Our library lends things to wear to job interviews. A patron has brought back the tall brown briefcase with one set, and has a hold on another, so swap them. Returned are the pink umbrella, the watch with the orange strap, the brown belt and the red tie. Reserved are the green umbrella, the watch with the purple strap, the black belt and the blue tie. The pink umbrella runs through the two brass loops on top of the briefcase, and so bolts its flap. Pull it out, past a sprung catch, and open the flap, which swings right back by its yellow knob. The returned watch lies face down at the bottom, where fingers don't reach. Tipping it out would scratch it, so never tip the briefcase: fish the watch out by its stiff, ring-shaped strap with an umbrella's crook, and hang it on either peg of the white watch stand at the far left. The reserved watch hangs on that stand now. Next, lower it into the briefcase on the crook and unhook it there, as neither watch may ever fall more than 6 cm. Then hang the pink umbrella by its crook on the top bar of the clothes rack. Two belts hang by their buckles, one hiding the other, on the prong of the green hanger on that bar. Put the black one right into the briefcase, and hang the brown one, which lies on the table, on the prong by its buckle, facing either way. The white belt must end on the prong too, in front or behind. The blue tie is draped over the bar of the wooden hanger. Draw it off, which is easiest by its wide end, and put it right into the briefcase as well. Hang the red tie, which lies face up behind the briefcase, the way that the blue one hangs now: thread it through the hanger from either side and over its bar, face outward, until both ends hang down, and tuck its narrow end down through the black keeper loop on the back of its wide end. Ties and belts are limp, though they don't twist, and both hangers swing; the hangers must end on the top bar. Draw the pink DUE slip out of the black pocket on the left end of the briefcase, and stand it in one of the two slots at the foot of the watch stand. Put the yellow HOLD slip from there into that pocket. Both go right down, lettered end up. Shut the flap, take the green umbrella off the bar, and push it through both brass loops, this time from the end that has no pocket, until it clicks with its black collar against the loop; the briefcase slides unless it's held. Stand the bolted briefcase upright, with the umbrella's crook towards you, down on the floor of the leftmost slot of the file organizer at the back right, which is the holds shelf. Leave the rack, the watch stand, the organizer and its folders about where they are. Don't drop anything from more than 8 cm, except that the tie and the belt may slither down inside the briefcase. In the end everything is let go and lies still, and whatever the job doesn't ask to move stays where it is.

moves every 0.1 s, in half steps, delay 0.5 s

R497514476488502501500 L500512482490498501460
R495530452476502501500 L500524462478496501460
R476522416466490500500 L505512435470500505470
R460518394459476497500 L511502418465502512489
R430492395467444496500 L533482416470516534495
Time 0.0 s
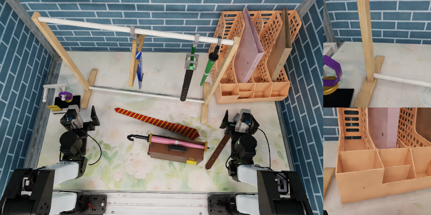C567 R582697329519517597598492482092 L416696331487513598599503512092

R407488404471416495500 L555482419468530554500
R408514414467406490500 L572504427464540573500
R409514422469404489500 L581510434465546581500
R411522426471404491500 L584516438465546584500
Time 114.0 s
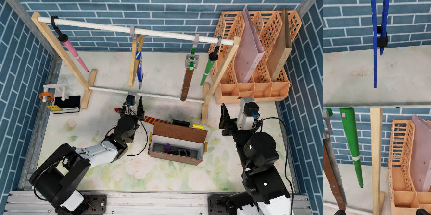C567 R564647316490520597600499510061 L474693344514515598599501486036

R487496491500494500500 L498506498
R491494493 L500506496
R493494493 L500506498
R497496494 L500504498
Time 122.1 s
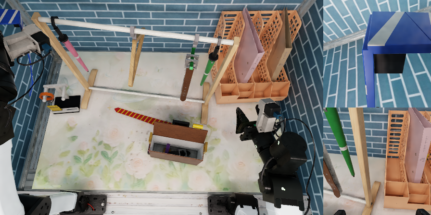C567 R569647314486526596599501515061 L403581334453497588470594487003

hold
hold
L500504504
L500504504
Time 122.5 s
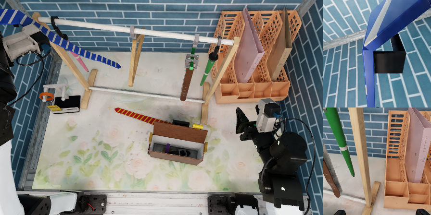C567 R569647314486526596599501515061 L403581333453496588470595488003

L500504504
L500504504
L500504504
L498504504
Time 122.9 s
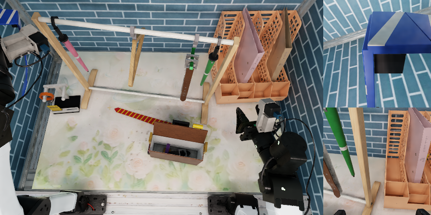C567 R569647314486526596599501515061 L403580333453496588470595489003

L498502504
L500502504
hold
hold
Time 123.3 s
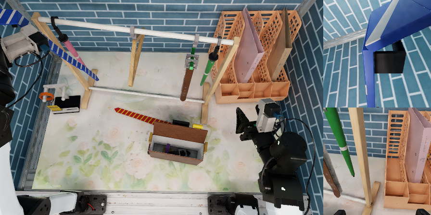C567 R569647314486526596599501515061 L403580333453496588470595489003

hold
hold
hold
hold
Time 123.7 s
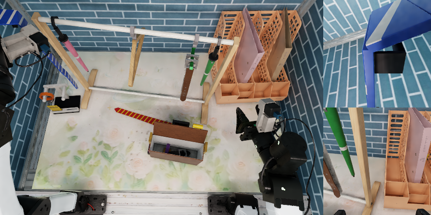C567 R569647314486526596599501515061 L403580333453496588470595489003

hold
hold
hold
hold
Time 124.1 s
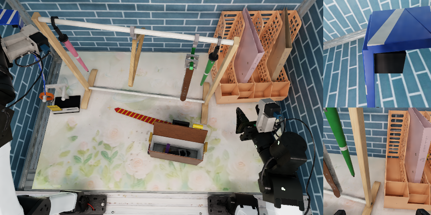C567 R569647314486526596599501515061 L403580333453496588470595489003

hold
hold
hold
hold
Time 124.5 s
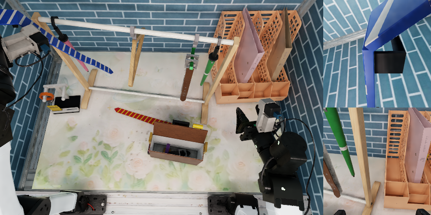C567 R569647314486526596599501515061 L403580333453496588470595488003

hold
hold
hold
hold
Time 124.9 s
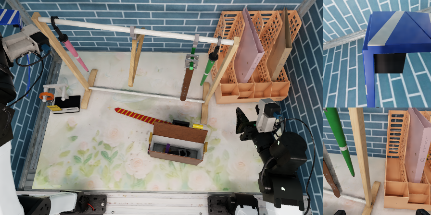C567 R569647314486526596599501515061 L403580333453496588470595488003

hold
hold
hold
hold
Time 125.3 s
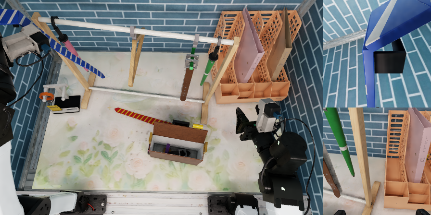C567 R569647314486526596599501515061 L403580333453496588470595488003

hold
hold
hold
hold
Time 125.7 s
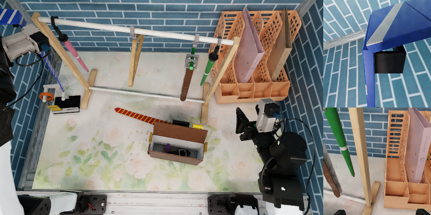C567 R569647314486526596599501515061 L403580333453496588470595488003

hold
hold
hold
hold
